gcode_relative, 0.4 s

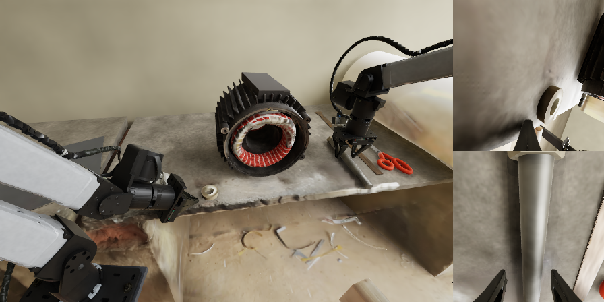R 398 -238 13, 0 0 -100, 9 -100 0, 49. L 210 229 -1, 49 -57 -66, 43 -50 75, 0. Camera -136 112 417, 80 6 -59, 5 -100 -3

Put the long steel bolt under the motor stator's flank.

T1 G91 G1 X-0.4 Y0.5 Z0.2 A-0.2 B0.6 C0.0 S0.0
